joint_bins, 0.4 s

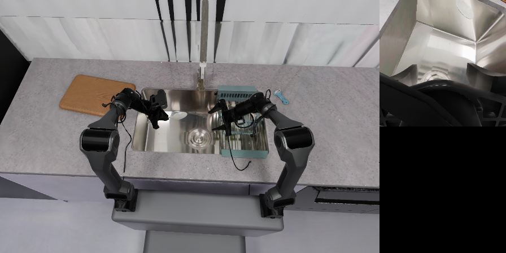R joints 13 109 -69 58 62 50, 329 -56 294, 5 77 -64, 94 18 29, 74. L joints -2 99 -65 -43 59 99, 336 160 297, 12 -58 -81, 98 20 1, 8. Camera -193 18 1177, 48 3 -87, 4 -100 -1

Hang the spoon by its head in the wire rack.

131 123 143 154 126 135 219 112 129 131 123 124 134 0
